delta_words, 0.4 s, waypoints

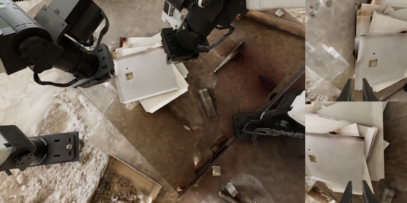R 46 435 206, -28 96 -9, 92 29 27, 17. L -118 434 161, 28 96 8, 92 -29 28, 17. Camera 516, -1 98 21, 100 1 0

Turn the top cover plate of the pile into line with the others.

R right 2 down 20 ccw 1 close 1 L left 2 down 19 near 2 tipaway 0 close 1
